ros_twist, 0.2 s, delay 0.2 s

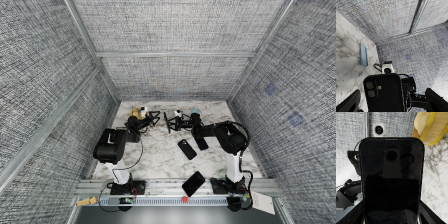R 356 58 158, 2 100 0, 13 -1 -99, 74. L 409 130 190, 53 -85 5, -22 -8 97, 94. Camera -60 64 795, 64 0 -77, -1 -100 0

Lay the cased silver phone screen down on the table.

right_twist: {linear: {x: -0.001, y: -0.002, z: 0.000}, angular: {x: 0.00, y: -0.01, z: 0.00}}
right_gripper: {position: 0.052}
left_twist: {linear: {x: 0.000, y: 0.000, z: 0.000}, angular: {x: 0.00, y: 0.00, z: 0.00}}
left_gripper: {position: 0.094}
